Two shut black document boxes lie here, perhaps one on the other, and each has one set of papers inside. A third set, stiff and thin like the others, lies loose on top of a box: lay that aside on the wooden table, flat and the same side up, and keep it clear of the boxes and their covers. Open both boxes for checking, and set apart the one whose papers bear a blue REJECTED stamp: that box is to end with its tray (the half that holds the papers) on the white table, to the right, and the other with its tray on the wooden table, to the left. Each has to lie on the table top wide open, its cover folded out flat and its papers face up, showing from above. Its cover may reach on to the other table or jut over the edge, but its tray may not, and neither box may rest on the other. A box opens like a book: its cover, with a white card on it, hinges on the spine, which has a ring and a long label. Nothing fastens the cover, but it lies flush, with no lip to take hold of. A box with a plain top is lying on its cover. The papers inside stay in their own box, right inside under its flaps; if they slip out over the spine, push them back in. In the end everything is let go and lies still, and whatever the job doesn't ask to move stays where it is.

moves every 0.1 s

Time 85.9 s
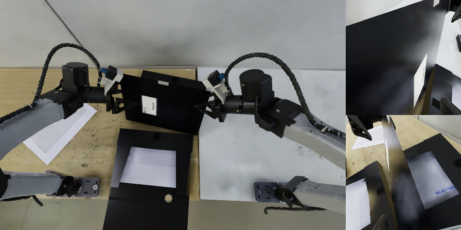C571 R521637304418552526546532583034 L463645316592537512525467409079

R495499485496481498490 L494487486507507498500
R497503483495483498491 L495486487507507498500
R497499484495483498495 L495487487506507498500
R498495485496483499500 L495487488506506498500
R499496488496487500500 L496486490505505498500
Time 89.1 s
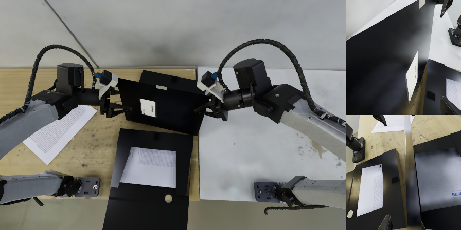C571 R519636299417555504527535590025 L461642312594534507516475405079

hold
hold
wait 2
R501502506500500500487 L500500501
R502504511500500500487 L500499501
R502504510500499500481
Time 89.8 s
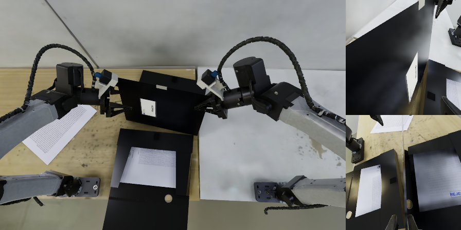C571 R520636301417555504528535589008 L461641312594534507516475404079

R501503504501499500488
hold
hold
hold
hold
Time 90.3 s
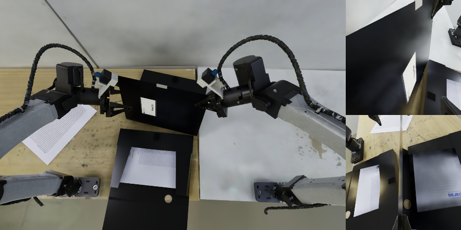C571 R520637302417555504527535590002 L461641312594534507516475405079

R512498494504500499500 L486495501
R523495491507501498500 L473489503501500500500
R533493487509501497500 L463485503
R542493487508502497500 L469491510501502500515
R546495487507503498500 L478499517499504500515
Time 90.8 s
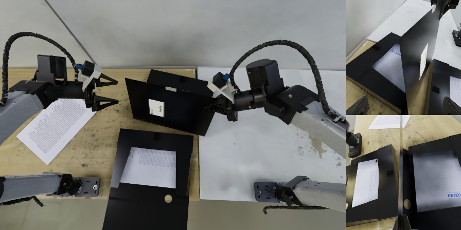C571 R529636299418556508529529591002 L450635318593534511519479404089

R543496487505502500500 L486508521496504501509
R542498484504502500500 L492513512495504501500
R541497482503502500500 L497511499496503500500
R540498480503501500500 L500507493497503500500
R540498479503502500500 L501505494498502499500
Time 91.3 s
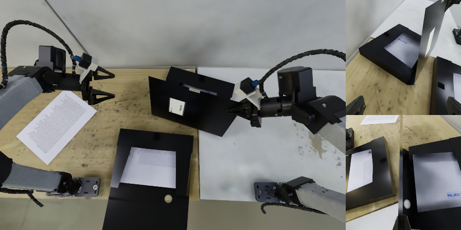C571 R547635296420557517536523591002 L447636323593535508517476404093

R540499478503502500500 L501505496
R537500478502501500500 L501505497
R526499473505507499500 L501505497
R515500467507512498500 L501505497
R509499462509519497500 L501505497
